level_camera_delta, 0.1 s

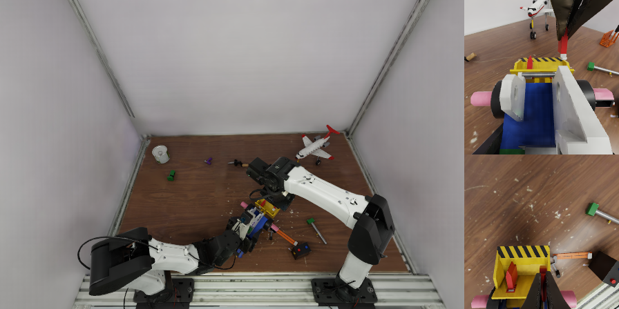R 143 731 373, 20 96 20, 74 -1 -67, 8. L 42 781 305, 63 38 68, 74 0 -67, 72. Camera 879, -3 77 64, 100 4 0

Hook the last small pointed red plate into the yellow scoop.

R492510506500500500493 L500500500500500500490
